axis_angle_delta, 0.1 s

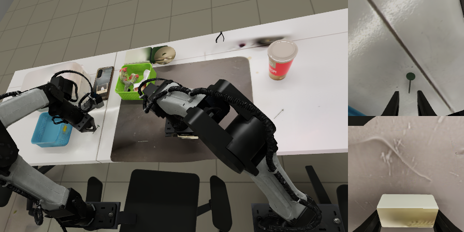R 262 -24 19, -1 -1 -100, -6 -100 1, 68. L 314 364 28, -2 -1 -100, -57 -82 2, 24. Camera -27 -189 717, 44 27 -86, 4 -96 -28

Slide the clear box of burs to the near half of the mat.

right gripper: 6.4
left position: 0.0 0.0 0.0; gripper: 2.4
